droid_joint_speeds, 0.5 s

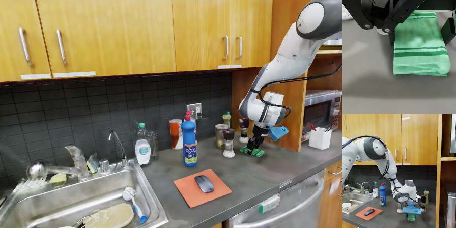R joints -8 31 -5 -122 42 166 -66, 597 -158 10, 29 7 -96, 23 -97 0, 62. Camera -21 575 441, 90 -38 -21, -40 -91 -8

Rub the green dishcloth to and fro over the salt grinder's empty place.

[-0.25, -0.18, 0.17, -0.31, 0.22, 0.12, -0.35, 0.75]
